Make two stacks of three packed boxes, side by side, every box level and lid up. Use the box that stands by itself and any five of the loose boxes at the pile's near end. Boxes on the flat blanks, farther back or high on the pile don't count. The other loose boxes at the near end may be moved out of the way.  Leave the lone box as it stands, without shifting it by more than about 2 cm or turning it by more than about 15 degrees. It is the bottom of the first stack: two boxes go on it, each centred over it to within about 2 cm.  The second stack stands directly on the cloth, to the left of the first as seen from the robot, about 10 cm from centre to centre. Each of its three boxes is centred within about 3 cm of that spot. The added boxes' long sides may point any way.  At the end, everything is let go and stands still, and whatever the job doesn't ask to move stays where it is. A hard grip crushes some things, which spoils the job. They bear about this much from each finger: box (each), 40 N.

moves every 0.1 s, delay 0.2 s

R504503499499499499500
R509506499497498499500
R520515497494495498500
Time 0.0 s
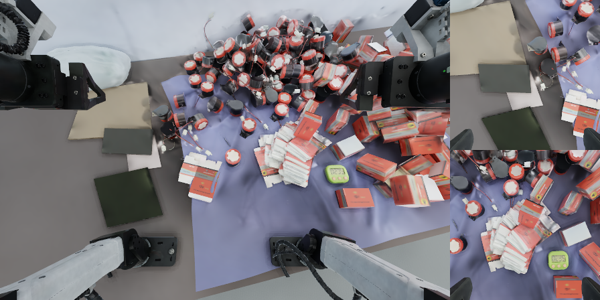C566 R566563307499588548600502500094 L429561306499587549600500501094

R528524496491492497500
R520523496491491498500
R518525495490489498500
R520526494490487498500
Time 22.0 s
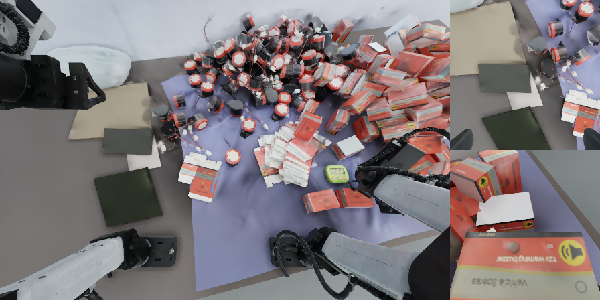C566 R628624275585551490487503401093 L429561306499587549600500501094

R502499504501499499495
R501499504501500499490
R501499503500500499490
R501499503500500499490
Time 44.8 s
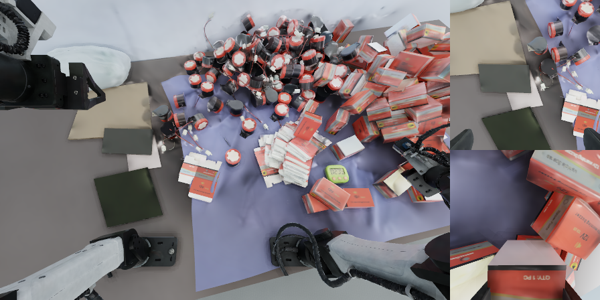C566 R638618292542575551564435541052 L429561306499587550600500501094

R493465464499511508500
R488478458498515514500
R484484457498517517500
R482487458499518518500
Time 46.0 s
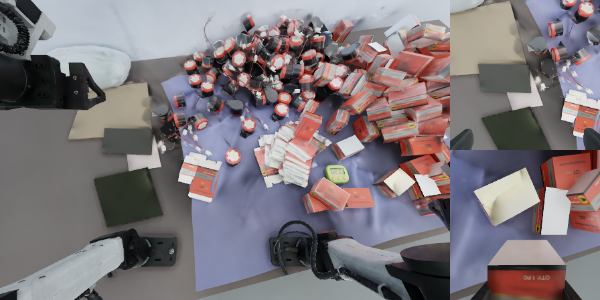C566 R632608263530590532594466506051 L429561306499587550600500501094

R485513488506522519500
R488514496507522519500
R489515501508522519500
R491516507508520518500
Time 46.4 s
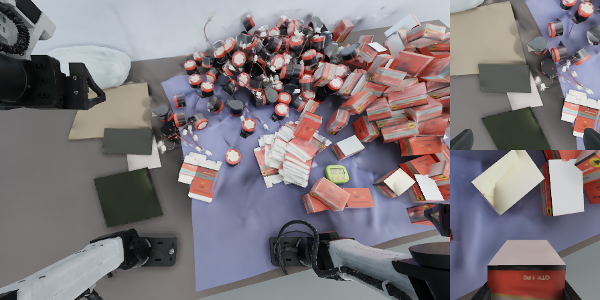C566 R631611259525592529597479485051 L429561306499587550600500501094

R493514510508517515500
R493510511508514512500
R494508509507509508500
R495507509505504505500
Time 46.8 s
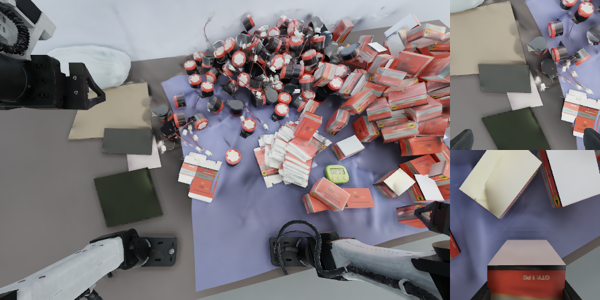C566 R630617259517594528594494466051 L429561306499587550600500501094

R494508507505502504500
R493509506504500504500
R493507506504500503500
R493507506504499503500
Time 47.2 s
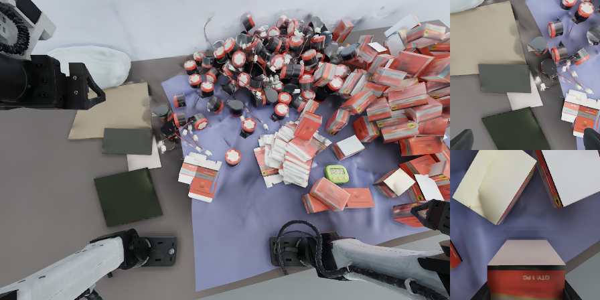C566 R631620259516594529591497460052 L429561306499587550600500501094

R493506506504499503500
R493504506504499503500
R493503506504499503500
R493501506504499503500
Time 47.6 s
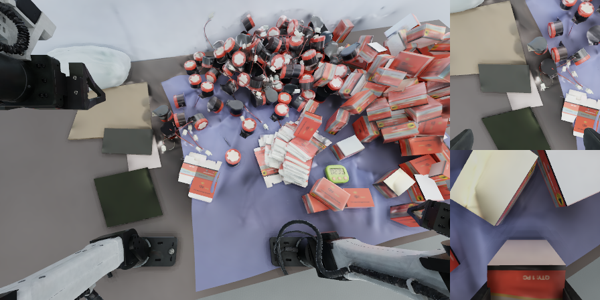C566 R630622259516594529591497459052 L429561306499587550600500501094

R493501506504499503500
R492501506504499503500
R492501505504499503500
R493501504503499503500
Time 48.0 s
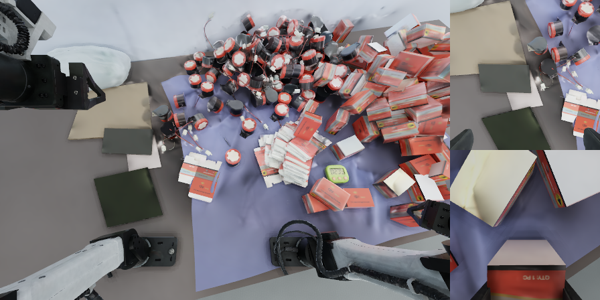C566 R631622260516594530591497459052 L429561306499587550600500501094

R495499503502499502500
R496499502
R496500500
R497500500
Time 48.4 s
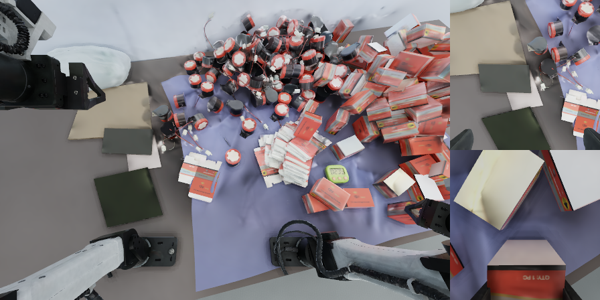C566 R630622261515593532591500460052 L429561306499587550600500501094

R497500499
hold
hold
hold
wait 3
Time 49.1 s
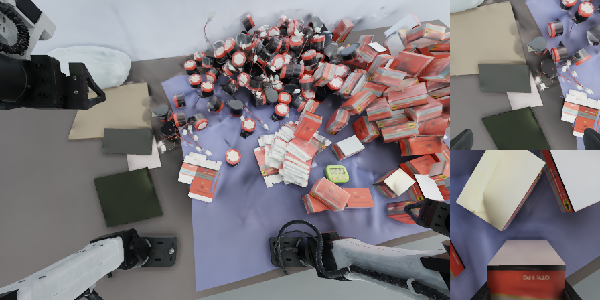C566 R630622261514593533592500460052 L429561306499587550600500501094

hold
hold
hold
hold
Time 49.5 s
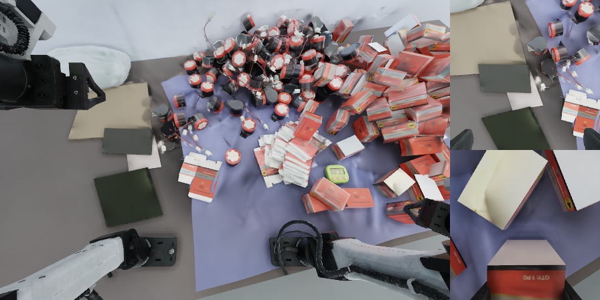C566 R629622261514593533592501460052 L429561306499587550600500501094

R501502500
R501504500
R501504500500500500537
R502502500500500499537
R503501500500500499521
R503501500
R503501500
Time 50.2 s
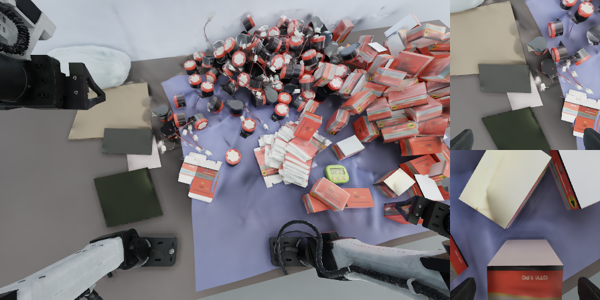C566 R628623261513594533592501460088 L429561306499587550600500501094

R503501500
R503502500501500498500
R502504501503500498500
R503507501507499494500
R506508502511499490500
R509507502515498485500
R515503502518497480500
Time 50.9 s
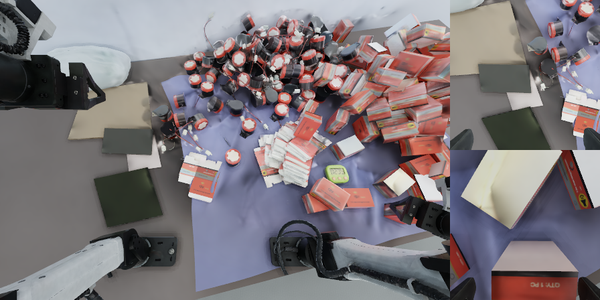C566 R627625261512593534592503461088 L429561306499587550600500501094

R519496504520496476500
R522490505521496474500
R522485505523496474500
R521482505523496474500
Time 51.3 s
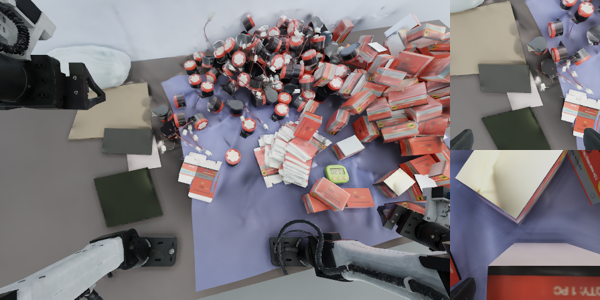C566 R624633260519585549592502461088 L429561306499587550600500501094

R519479503524496476500
R516479503525496478500
R513479501526497482500
R508481500527497485500
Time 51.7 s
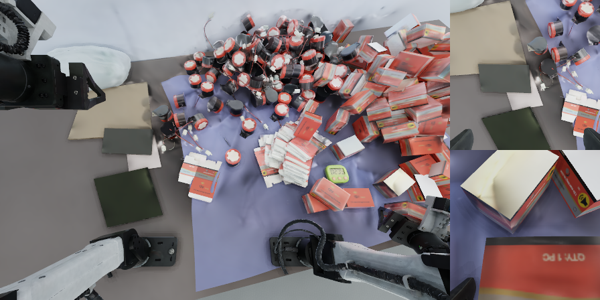C566 R627633260532569565592495461088 L429561306499587550600500501094

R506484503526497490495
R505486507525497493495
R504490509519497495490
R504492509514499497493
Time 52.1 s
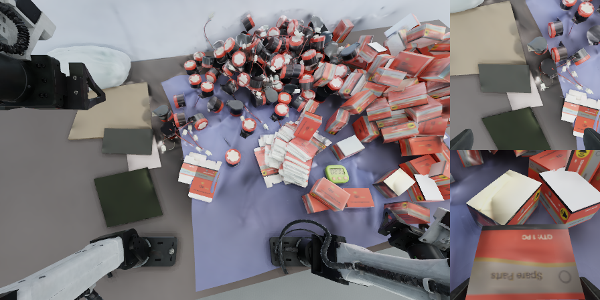C566 R628631259537548579591496459085 L429561306499587550600500501094

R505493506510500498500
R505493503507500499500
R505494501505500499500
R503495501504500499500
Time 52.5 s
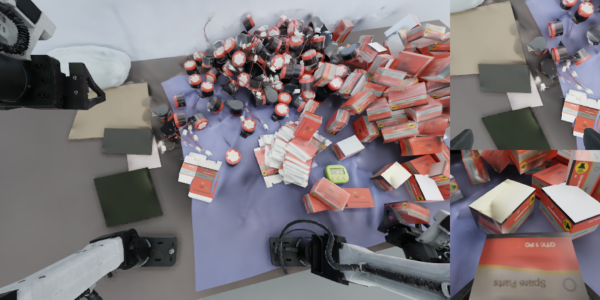C566 R628630261537539584592499460077 L429561306499587550600500501094

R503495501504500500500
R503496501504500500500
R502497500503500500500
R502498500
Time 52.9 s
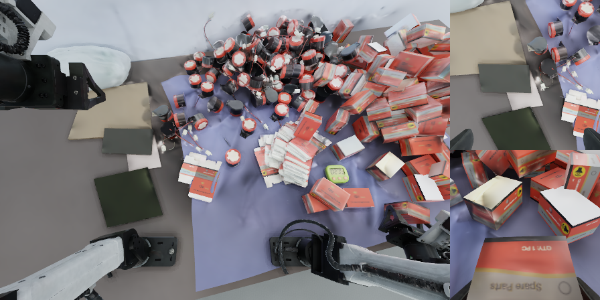C566 R629630262537536585592500460077 L429561306499587550600500501094

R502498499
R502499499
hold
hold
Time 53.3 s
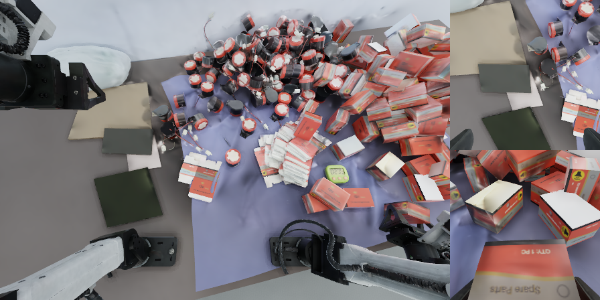C566 R629629262537534586592501460077 L429561306499587550600500501094

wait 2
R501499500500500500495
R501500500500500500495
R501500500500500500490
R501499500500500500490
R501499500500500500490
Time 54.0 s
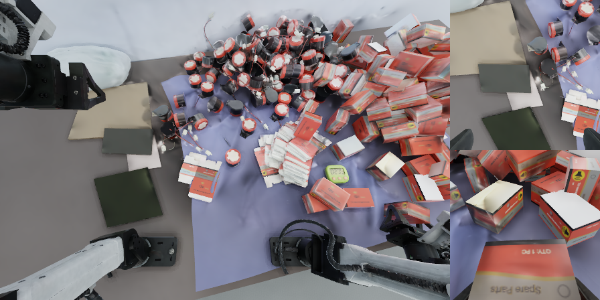C566 R629629262537534586592501460072 L429561306499587550600500501094

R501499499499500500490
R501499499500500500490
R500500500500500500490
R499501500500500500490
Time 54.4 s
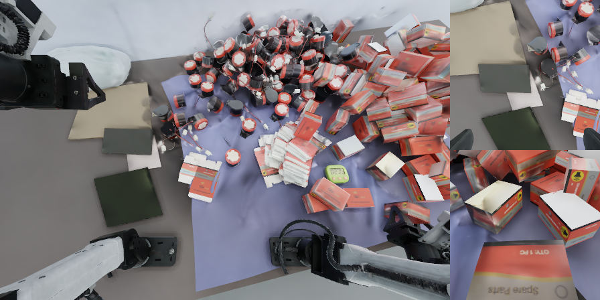C566 R629629262537534586592501460055 L429561306499587550600500501094

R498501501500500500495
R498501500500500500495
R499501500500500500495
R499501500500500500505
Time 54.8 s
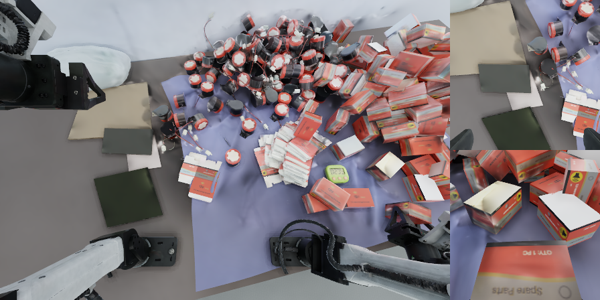C566 R629629262537534586592500460052 L429561306499587550600500501094

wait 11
R499498500
R499496500
R498488501499501502500
R497481501499502503500
R493470501496506508500
R488464500493511514500
R483466501491514520500
R478473502491516526500
